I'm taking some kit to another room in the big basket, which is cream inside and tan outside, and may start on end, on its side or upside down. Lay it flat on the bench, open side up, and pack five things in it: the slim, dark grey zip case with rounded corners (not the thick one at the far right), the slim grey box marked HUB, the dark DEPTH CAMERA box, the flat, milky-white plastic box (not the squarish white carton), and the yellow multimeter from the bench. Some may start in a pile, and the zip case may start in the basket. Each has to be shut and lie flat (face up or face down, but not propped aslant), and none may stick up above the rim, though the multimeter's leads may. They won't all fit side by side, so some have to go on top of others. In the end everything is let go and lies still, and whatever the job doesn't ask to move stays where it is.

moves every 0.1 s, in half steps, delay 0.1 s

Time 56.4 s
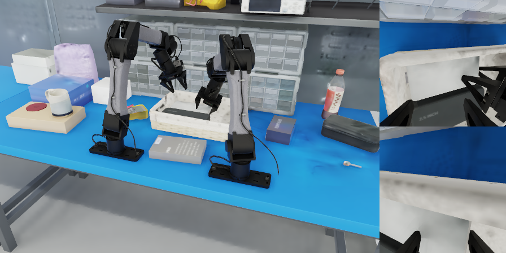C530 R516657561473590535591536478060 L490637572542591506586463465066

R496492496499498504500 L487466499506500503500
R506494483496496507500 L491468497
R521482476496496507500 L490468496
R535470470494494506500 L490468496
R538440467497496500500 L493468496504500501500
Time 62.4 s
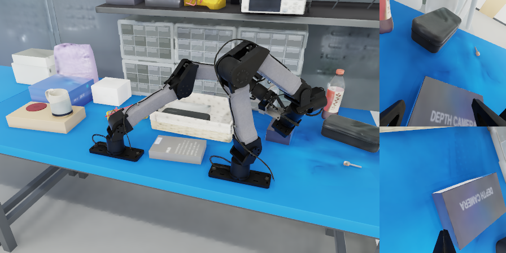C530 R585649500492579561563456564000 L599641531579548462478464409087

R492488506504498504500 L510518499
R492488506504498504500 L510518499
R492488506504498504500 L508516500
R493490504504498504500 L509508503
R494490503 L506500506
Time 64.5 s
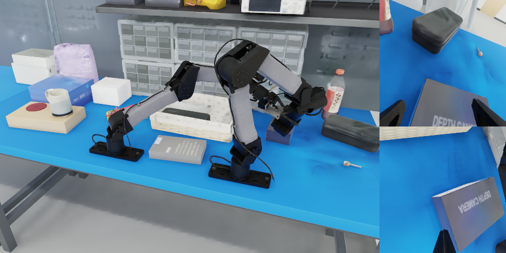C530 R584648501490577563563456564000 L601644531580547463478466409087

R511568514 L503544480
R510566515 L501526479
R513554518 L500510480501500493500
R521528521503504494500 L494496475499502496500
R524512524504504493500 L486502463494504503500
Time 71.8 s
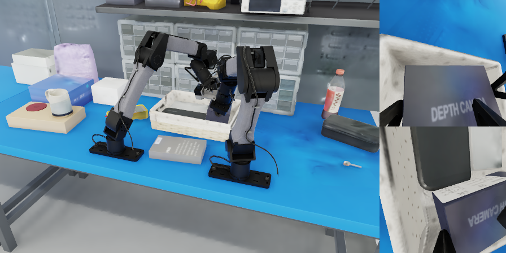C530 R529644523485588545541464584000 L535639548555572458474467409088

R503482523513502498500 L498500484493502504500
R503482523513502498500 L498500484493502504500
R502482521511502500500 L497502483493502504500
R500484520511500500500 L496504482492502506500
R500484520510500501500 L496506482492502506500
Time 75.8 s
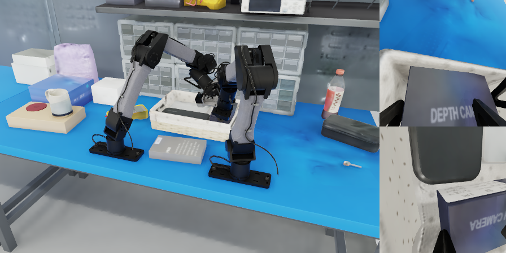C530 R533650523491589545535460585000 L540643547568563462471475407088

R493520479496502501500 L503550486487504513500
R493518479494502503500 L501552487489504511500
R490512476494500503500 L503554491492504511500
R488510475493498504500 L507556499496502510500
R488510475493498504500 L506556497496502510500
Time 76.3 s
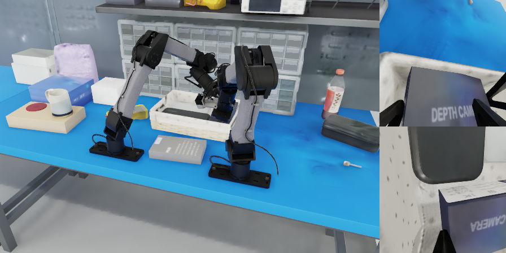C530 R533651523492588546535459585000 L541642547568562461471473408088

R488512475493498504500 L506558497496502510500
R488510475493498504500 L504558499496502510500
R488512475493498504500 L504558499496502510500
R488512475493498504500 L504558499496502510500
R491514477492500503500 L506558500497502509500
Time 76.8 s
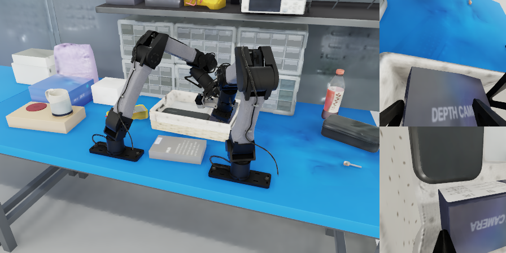C530 R533651523492588547535459584000 L541642547567562460471472408088

R493512482492500503500 L504552501500502508500
R494510486492500503500 L503534506503500506500
R497508486493498501500 L503516508
R497508489493498501500 L503506508507500501500
R498508487494498500500 L501504510506500500500
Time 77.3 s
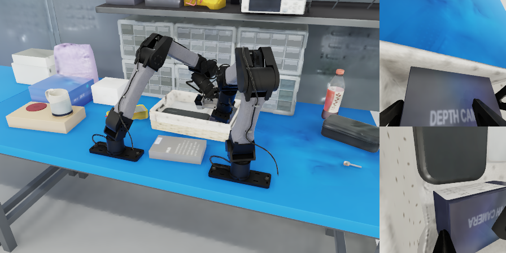C530 R532652522491588546536460584000 L541648546565563457471467410088

R499506490494498500500 L501504510506500500500
R499506490494498500500 L500504511506500500500
R499506490494498500500 L500502511506500500500
R499506490 L501502510
R499506493 L500502511
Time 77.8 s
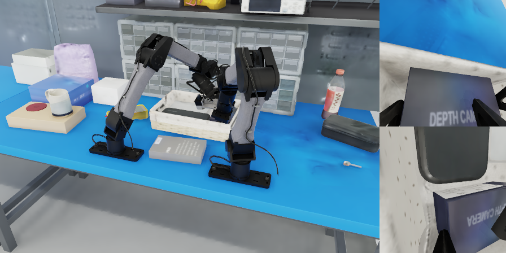C530 R532652521491589546536460584000 L541648545564563456470468410088

R499506493 L499504510
R499506493 L497504511
R499506493 L497504511
R499506493 L497504511
R499504493 L497502511
R499504493 L497502509
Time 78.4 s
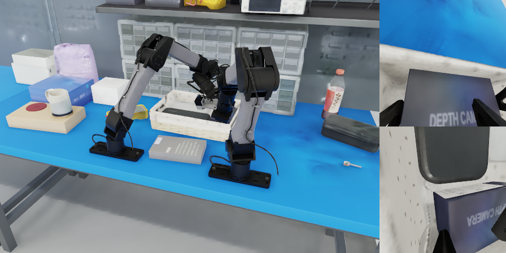C530 R532652521491589545536460584000 L542649545564563456470468410088

R499504493 L499500507
R499504496 L499500504
R499504496 L500500503
hold
hold
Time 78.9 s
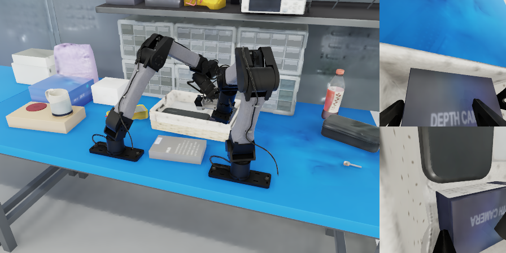C530 R532652521491589544536462585000 L542649545564564457470469410088

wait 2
R500500497 L492504520508490500500
R500502494 L481508537517482500500
R500502494 L472510540523476500500
R499500493 L471494541531472497500
R499500496 L479498533534470500500
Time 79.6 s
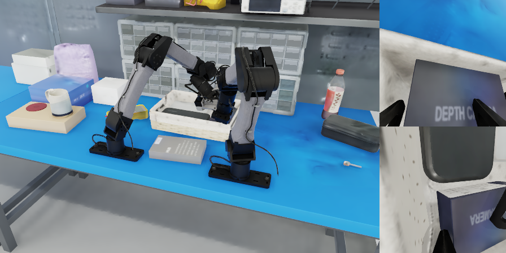C530 R532652520491590544536462585000 L539651547566565462475472407088

L490504527534470503500
L493508518524476504500
L492512514517484506500
L492514514514488506500
L493514513513490507500
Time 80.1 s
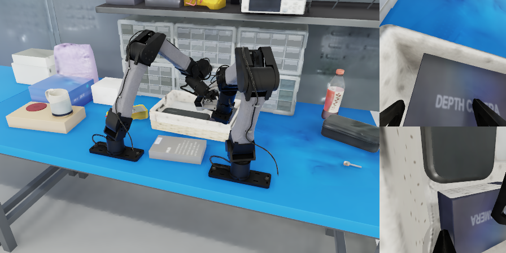C530 R532653520491590543535462586000 L537650548571566475484481403088

L493514513513490507500
L493514513513490507500
R503488491497500500500 L486498514513492507500
R503480483 L479482516511494508500
R504464473494502500500 L468464516510494510500
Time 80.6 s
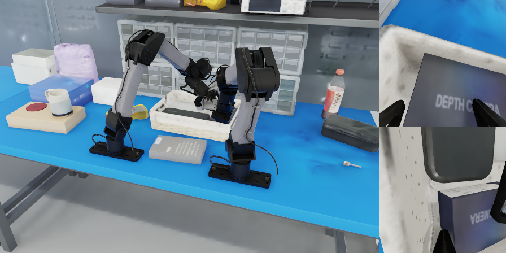C530 R532652519491590543535462586000 L537650548571566477485482403088

R505448472493504501500 L456446513507496510500
R500428475494506503514 L449430509502490513500
R494414477496510507506 L451418502497486514500
R488422472492520514500 L455422472492480517500
R486436463489528520500 L454436447485476521500
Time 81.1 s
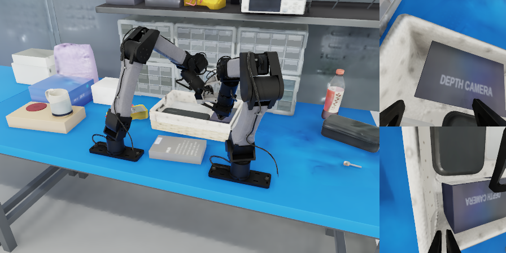C530 R532641514490590542536464586005 L530645551566573483492483402088

R485468449482538524510 L447450434479466524500
R484490439476542527510 L441468423473462527500
R485498438473546527513 L434478419472458529494
R484500439473548527508 L430480423473456527494
R484502442475548526511 L427480426475454526495
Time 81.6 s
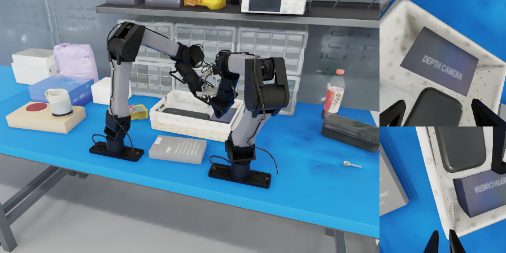C530 R529636505486593535556478580017 L521638541558581488514476404084

R483504444475550526507 L427480426475452523500
R483510446475550526511 L426486424476452521500
R483516449472550526508 L424490423476452521500
R481518456475550526511 L423496424478452520495
R477516466476550527507 L423498424479450519495
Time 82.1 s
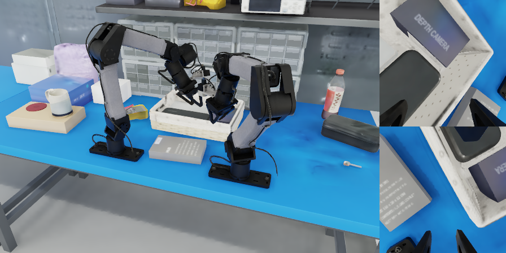C530 R525636496481594528576496564035 L508635528550586493541469414080

R483510478483538520500 L442500445483462514500
R480510486486536523508 L442504445482462513500
R477510489487538524508 L440508444482460513500
R480508492492532520500 L447510448485468513500
R476508496492534523507 L444508445485466510495
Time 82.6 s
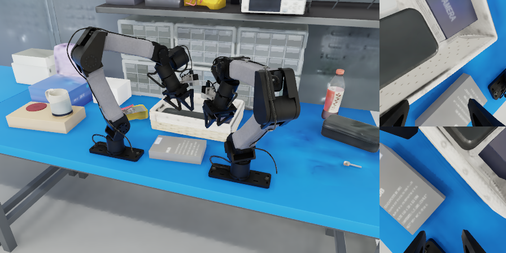C530 R522639490474594524588512547047 L498635517545589496561466428077

R472510497490538524507 L440514444485460510495
R477508503493530521500 L447516451486466509500
R475508503493534521500 L446516450485464510500
R470510504493538524500 L443522450485460510500
R467516499489542528500 L430534440480454511500
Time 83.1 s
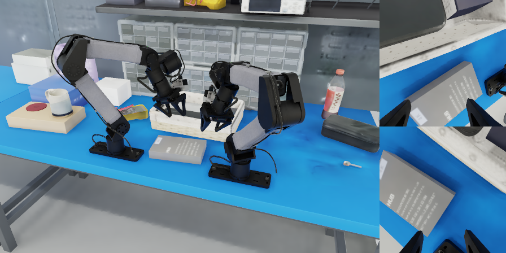C530 R519641487469593522592524530054 L490638508542591498574464443073

R467518499488546530500 L426536438480450511500
R469516500489546531500 L429538447482450510500
R469514503490540530500 L437538455482454510500
R473508507492536526500 L446534469485458510500
R476506510493530521500 L456532476486464509500
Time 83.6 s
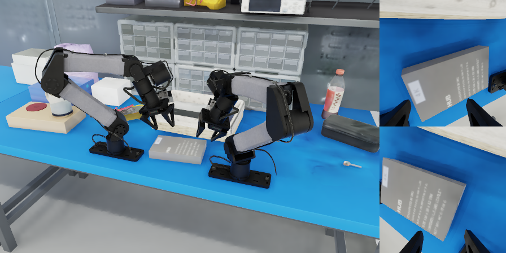C530 R515646482461590522592538507054 L479644496539592498585462464073

R477504512496526518500 L460528481490472507500
R482504510497522514500 L464526482492476506500
R483502511499518513500 L469520486494480506500
R486500514500516511500 L472520489494484506500
R487500516501514510500 L476516493496486504500
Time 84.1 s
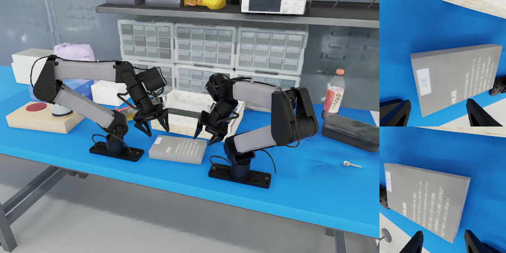C530 R513648481458588522589544494054 L474647492540592498589461477073

R492498514503510508500 L483510492496492501500
R494496514504508504500 L491502489497496497500
R497496514506508503500 L497498489497500494500
R499496516504506501500 L496500490
R499498516504506501500 L494502494
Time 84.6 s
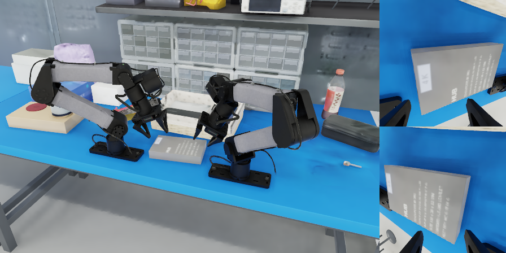C530 R512649480457587522588546491054 L474648491542591497589459480073

R499498516504506501500 L494504494
R499498516504506501500 L493504496
R499498516504506501500 L494504494
R499498516504506501500 L494504494
R499500513 L494504494
R500500508 L494502497
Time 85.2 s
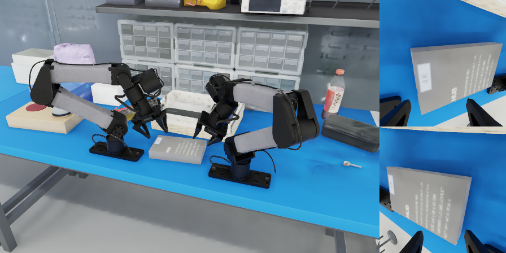C530 R512648481456587524588547491054 L474648491542590497589458480073

R500502506 L496502499
L496502499
L496502499
hold
hold
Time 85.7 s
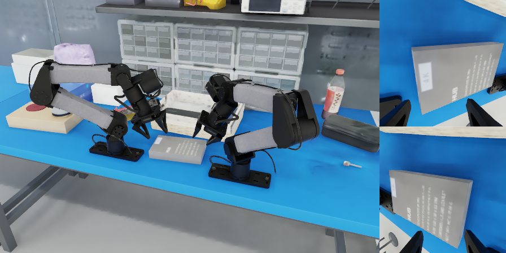C530 R512648482456586525587548490054 L473648490542591497589458481073

hold
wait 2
R496518507501502499500 L511516500
R492534517504506499500 L521534501501500496500
R487550516503506500500 L528550503
R483550514504506501500 L537550503501498493500
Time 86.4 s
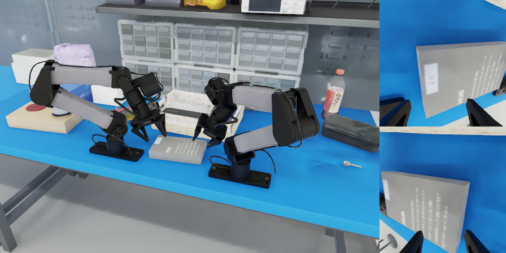C530 R512653482458587525588546488054 L472653490540592496590460481073

R473526519509502506500 L550524504504498487500
R463502520510500510500 L559498505504498482500
R463478520510496513500 L558478507504500479500
R469472514509494514500 L548472508504500479500
R473470513509494514500 L538474507504500484500
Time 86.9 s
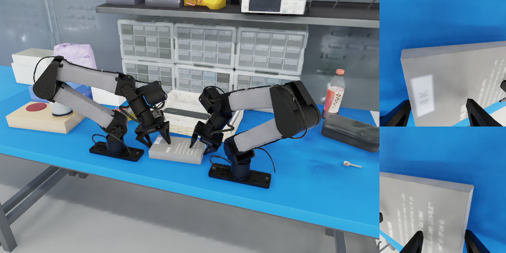C530 R509659483459588525588545488054 L476658489541591495589459481073

R473472513509494514500 L533476507503500486500
R473472513509494514500 L533476507503500486500
R473470513509494514500 L533478507503500486500
R473470513509494514500 L534476505503500486500
R473472513509494514500 L533476504503500486500
R473472513509494514500 L531476505503500486500
R476472513509494514500 L531476505503500486500
R476474513507496513500 L530478507503500486500
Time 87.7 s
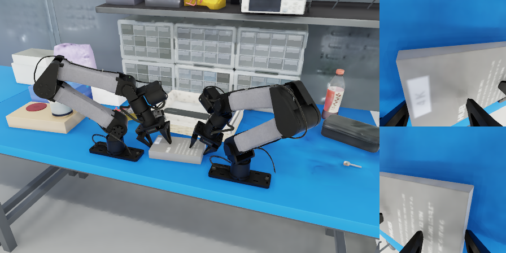C530 R509659483458588525588545488054 L476658489541591495589458481073

R477476512506496511500 L528478505503500486500
R482466507504496510500 L523468505503502489500
R486454506503494508500 L516456504501504490500
R490442501499494507500 L514440503500504492500
R493438496496494504500 L514432500499506493500
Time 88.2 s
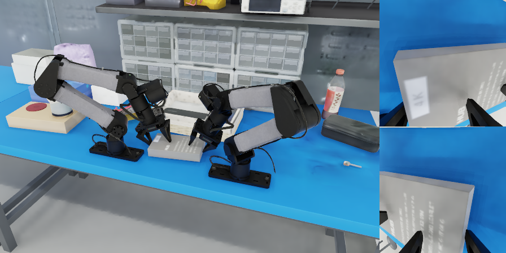C530 R508656484457587525588547489055 L476656490540592496590460482073

R494434494493494504500 L516424496497510492500
R494434492493494504500 L515422493494512492500
R493430496493492504500 L517418494493516490500
R493428499493492504500 L517418494493520490500
R494426509490494504500 L520414500491524489500
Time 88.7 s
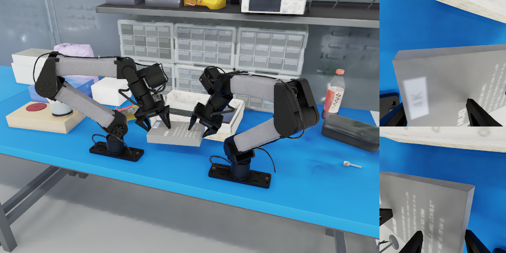C530 R508641486456586527587548490055 L476642493539592498590462481073

R493426516490494504500 L520412505490528487500
R492432528493496504500 L524418515487530487500
R490440535494496503500 L526426517486532486500
R491456547497496506500 L530446518486534483500
R488468555501494507500 L530458515484534482500
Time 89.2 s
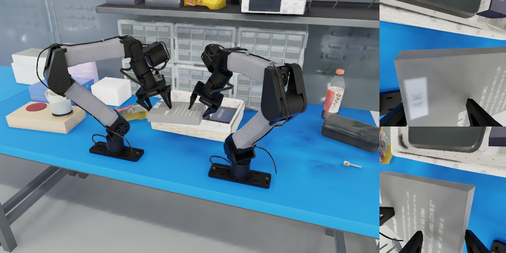C530 R508625496458586530587547487055 L477627503537593500591464479073

R485478550501494507500 L530470504483534480500
R486486557503494506500 L531476511481532482500
R489486568504498504500 L533482521483528483500
R489490565506498506500 L533484515481526482500
R489496568504498504500 L530492518483524486500
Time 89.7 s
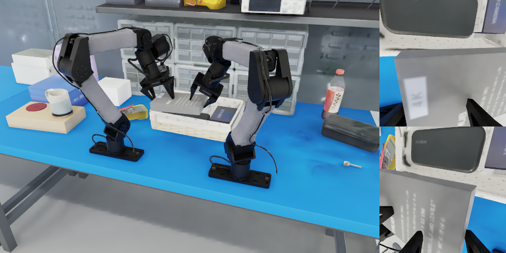C530 R509623508461587531588545484055 L478624517535594499590466473073

R491498569506498503500 L530498524483522489500
R494498569504498501500 L530500524484520490500
R494504575504500501500 L530506529483520492500
R495504574504500501500 L529510528484520493500
R494506569 L527512521483518494500
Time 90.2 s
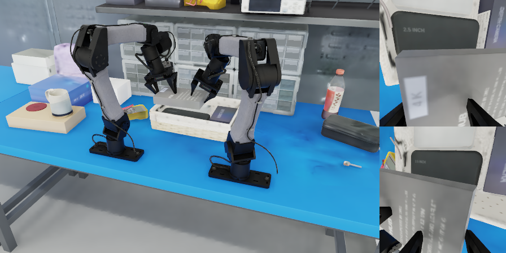C530 R510624521464588532588544480055 L480625532532595499590469469073

R492508559504498501500 L524514510482516493500
R491506547504496501500 L520514497480514495500
R489506540501496501500 L518514490480514495500
R490506533 L517514483477512495500
R490506527 L515514476477512495500
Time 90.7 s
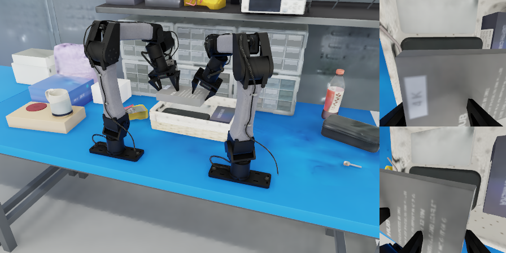C530 R511626531466588532588542477055 L481627543530595500590471467073

R487504521501496501500 L515514470476510496500
R489508511499496501500 L514516466476510496500
R489512506496496501500 L514516466476508496500
R489516500493496501500 L514518466476506496500
R489514497493496501500 L514516466476506496500
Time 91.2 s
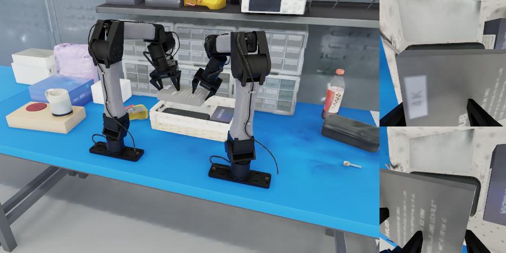C530 R512628534467589532588541476055 L482628546529596499590472466073

R490510496493496501500 L515514465477506495500
R489508494494496503500 L515510462479506493500
R490506493494496503500 L514508460479504493500
R489506492494496503500 L514508457479504493500
R489506492494496503500 L514508457477506495500
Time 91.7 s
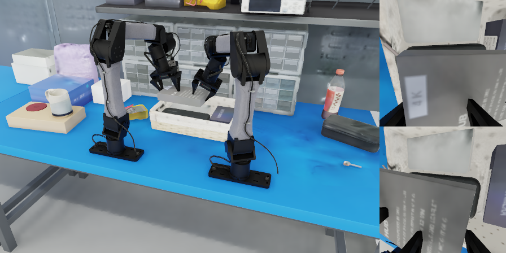C530 R512629535468589532588541476055 L482629547529596499590472466073

R489506492494496503500 L514508457477506495500
R489504492494496503500 L514508457477506495500
R489502492494496503500 L512506459479504493500
R490502490496496504500 L512506456479504493500
R490502490496496504500 L512504456479506493500
R490502490496496504500 L512506456479506493500
R489502489496496504500 L512506456479506493500
R490502490496496504500 L512506456479504493500
R500500500500500500500 L500500500500500500500
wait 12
R501510499 L506510489494502497500
R503522497499498499500 L511520480489502497500
R500530500 L520528474487504493500
R499538504500496500500 L527536470484506490500
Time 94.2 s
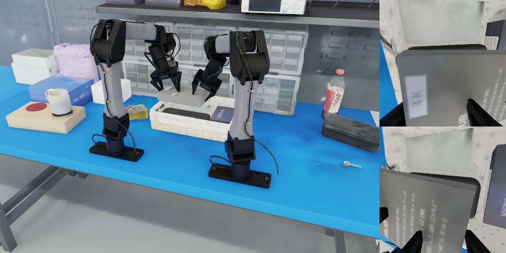C530 R512630535468589531588540475055 L482630547529596499590473466073

R496550504501496501500 L528548471486506489500
R493554507504496504500 L528554471486506489500
R490556507506496506500 L527556473489504489500
R489554509507496504500 L525554474489504489500
R489546509509496506500 L524548476490504490500
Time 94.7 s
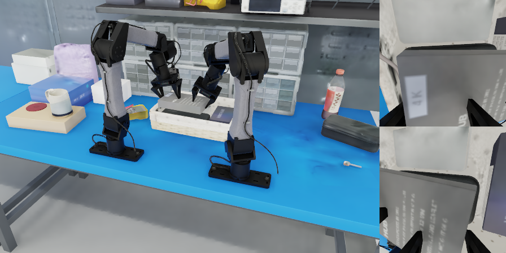C530 R512638534468590529588539474055 L482638547528596497590473466073

R487532510509496506500 L524534476490504490500
R489528509507496504500 L522528474490504490500
R489524506506496506500 L521526473490504490500
R489526506506496506500 L520526472490504490500
R489526503506496506500 L518526470489504492500
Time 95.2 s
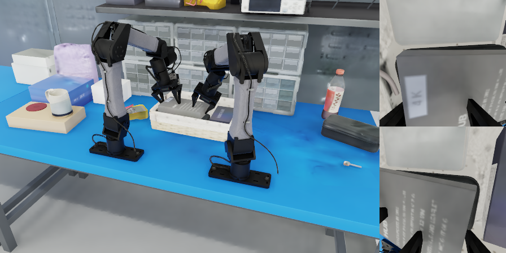C530 R512643534468590529588539474055 L482643546528596497590473466073

R489526503506496506500 L517526469487504490500
R490522501504496504500 L518522467486504492500
R490516499503496506500 L517516466484504493500
R491510497501496504500 L514510463484504493500
R491508497501496504500 L514508463484504493500
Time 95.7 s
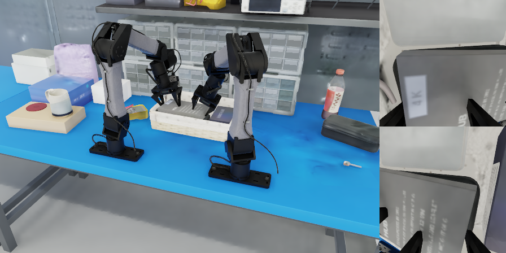C530 R512645534468590529588539474055 L482646546528596497590473466073

R491508497501496504500 L514508463484504493500
R491508497501496504500 L514508463484504493500
R491508497501496504500 L514508463484504493500
R491508497501496504500 L514508463484504493500
R491508497501496504500 L514508463484504493500
R491508497501496504500 L514508463484504493500
R491508497501496504500 L514508463484504493500
R491508497501496504500 L514508463484504493500
R491508497501496504500 L514508463484504493500
R491508497501496504500 L514508463484504493500
R491508497501496504500 L514508463484504493500
R491508497501496504500 L514508463484504493500
R490506499 L508508463484502496500
R489504497500494503500 L503506463484500496500
R491508497500496500500 L501508465486500497500
R494510494 L500508466486500497500
R494510494 L500508466486500497500
R494510494 L500508466486500497500
R494510494 L500508466486500497500
R494510494 L500508466486500497500
R494510494 L500508466486500497500
R494510494 L500508466486500497500
R494510494 L500508466486500497500
R494510494 L500508466486500497500
R494514494 L501514467486500497500
R494520497 L500520469486500497500
R494522497 L500520469486500497500
R494520497 L501518467486500497500
R496516496 L501514467486500497500
R496516496 L501512467486500497500
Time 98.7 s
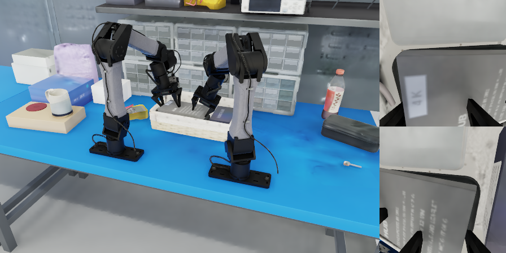C530 R512646533468591528588539474055 L482647546528596497590473466073

R496516496 L501512467486500497500
R496516496 L501512467486500497500
R496516496 L500512469486500497500
R496514496 L500512469486502497500
R496514496 L501512467486502497500
R496514496 L500512469486502497500
R496514496 L500512469486500497500
R496514496 L501512467486500497500
R496514496 L501512467486502497500
R496514496 L500512469486502497500
R496514496 L500512469486502497500
R496514496 L501512467486502497500
R494508494500498500500 L495510459484502499500
R493502496 L491508449483502500500
R490498496 L490504445482504499500
R489492497 L490498442483504497500
R489492500 L494494449486504497500
R489492503504498501500 L498492456489504494500
R490492504 L500492458489504494500
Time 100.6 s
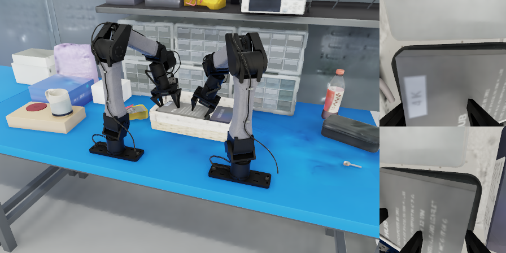C530 R511647533468591527589539475055 L482647545528596496590473467073

R492492506 L501494459487504496500
R492492506 L501494459487504496500
R492492506 L501494459487504496500
R492498506 L501500462489504494500
R492504509506500503500 L503506466489504494500
R496508501504498501500 L498504467489506494500
R500510494501498501500 L495502468487506496500
R511508494501500499500 L484502473489504497500
R521506493501502499500 L473504479489502500500
R521506493 L473504479489504500500
R520508491 L474504480490504501500
R518508490 L476506479490504504500
R517510489 L474506480492502506500
